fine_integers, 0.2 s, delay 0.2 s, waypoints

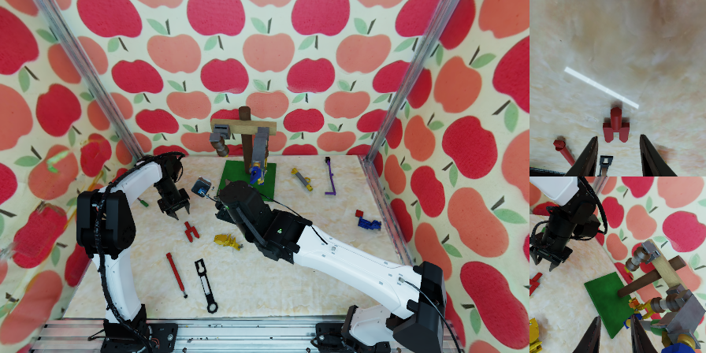R 297 48 330, 82 46 -33, 56 -56 61, 29. L 377 262 63, -14 -11 -98, 58 -82 1, 40. Camera -59 -56 798, 65 0 -76, 0 -100 0
29699,4770,33044,20365,14097,17556,2860,37653,26182,6312,29223,9288,-2633,4033

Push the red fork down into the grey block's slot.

29740,4743,33111,20456,14051,17559,2836,37369,26163,6281,29234,9323,-2944,3954
